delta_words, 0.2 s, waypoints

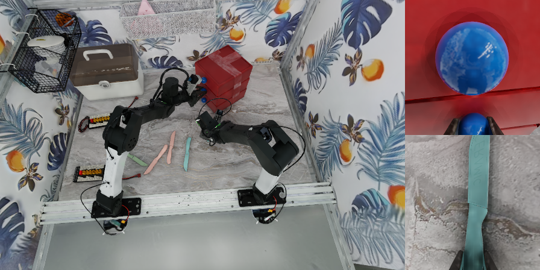R 32 892 463, -8 87 48, 94 22 -25, 18. L -3 789 642, 84 24 48, 49 2 -87, 28. Camera 909, -1 89 45, 100 1 0

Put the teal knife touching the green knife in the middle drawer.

R right 24 up 24 near 25 tipnear 6 ccw 5 tipright 2 close 13 L right 0 close 16
